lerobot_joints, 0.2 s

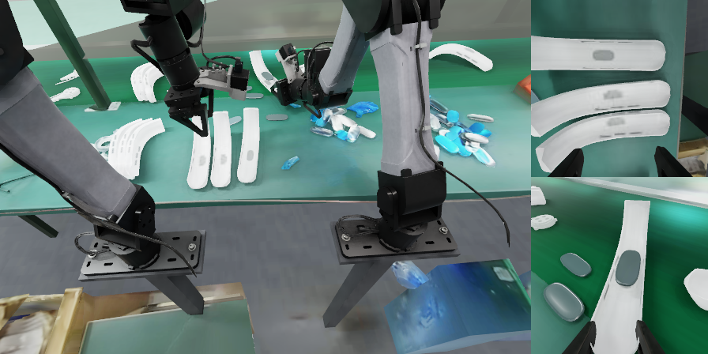R joints 12 128 56 50 -19 -9, 505 -61 30, 78 50 -37, 53 -85 -1, 37. L joints -20 84 65 -68 12 76, 231 114 128, -3 -19 -98, -100 9 1, 61. Camera -203 4 458, 64 -1 -77, -5 -100 -3
{"right_j1.pos": 11.7, "right_j2.pos": 127.9, "right_j3.pos": 55.7, "right_j4.pos": 49.5, "right_j5.pos": -19.2, "right_j6.pos": -8.6, "right_grip.pos": 40, "left_j1.pos": -19.5, "left_j2.pos": 84.1, "left_j3.pos": 65.1, "left_j4.pos": -68.1, "left_j5.pos": 11.5, "left_j6.pos": 75.7, "left_grip.pos": 67}

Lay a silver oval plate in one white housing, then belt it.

{"right_j1.pos": 12.0, "right_j2.pos": 129.5, "right_j3.pos": 56.9, "right_j4.pos": 51.4, "right_j5.pos": -19.9, "right_j6.pos": -8.0, "right_grip.pos": 0, "left_j1.pos": -19.5, "left_j2.pos": 84.1, "left_j3.pos": 65.1, "left_j4.pos": -68.0, "left_j5.pos": 11.5, "left_j6.pos": 75.7, "left_grip.pos": 66}
